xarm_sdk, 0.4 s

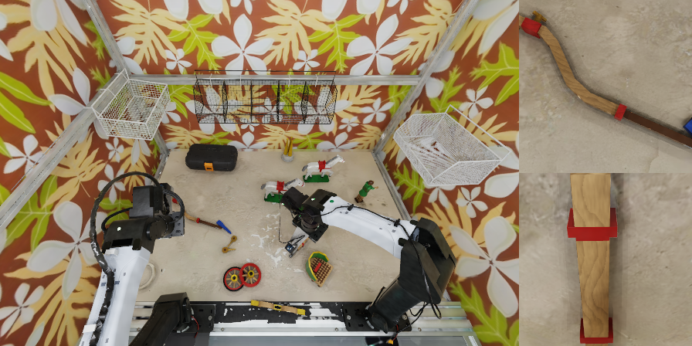R 260 -119 83, 19 -17 -97, 70 71 1, 50. L 235 330 196, 50 6 -86, 10 -99 -2, 33. Camera -50 65 799, 63 0 -78, 0 -100 0
right.set_servo_cartesian([260.3, -119.3, 82.6, 179.4, 14.8, 135.4])
right.set_gripper_position(460)
left.set_servo_cartesian([234.9, 330.4, 196.2, -178.9, -30.3, 5.1])
left.set_gripper_position(298)

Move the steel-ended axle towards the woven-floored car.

right.set_servo_cartesian([258.6, -121.3, 82.3, 180.3, 14.9, 135.7])
right.set_gripper_position(451)
left.set_servo_cartesian([235.0, 330.4, 196.1, -178.9, -30.3, 5.1])
left.set_gripper_position(288)
